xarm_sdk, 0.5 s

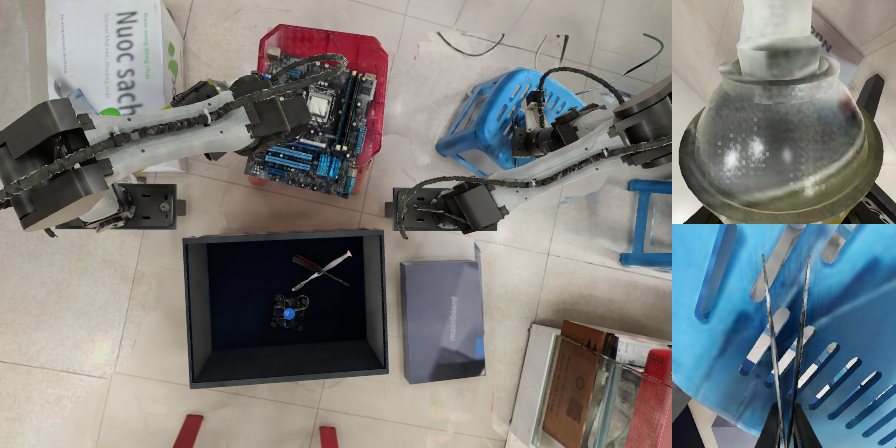R 159 -553 285, 6 0 -100, 0 -100 0, 10. L 151 162 566, 29 56 -78, -70 -43 -57, 63. Camera -6 1 1354, -3 -11 -99, 1 -99 11
right.set_servo_cartesian([158.5, -552.7, 284.6, -179.9, -3.7, -0.2])
right.set_gripper_position(92)
left.set_servo_cartesian([150.9, 161.7, 566.1, -143.9, 15.8, -47.5])
left.set_gripper_position(578)

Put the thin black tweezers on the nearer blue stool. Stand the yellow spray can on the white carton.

right.set_servo_cartesian([161.0, -553.2, 284.8, -179.7, -4.3, 0.3])
right.set_gripper_position(0)
left.set_servo_cartesian([281.4, 261.0, 513.6, -121.8, -5.1, -25.3])
left.set_gripper_position(208)
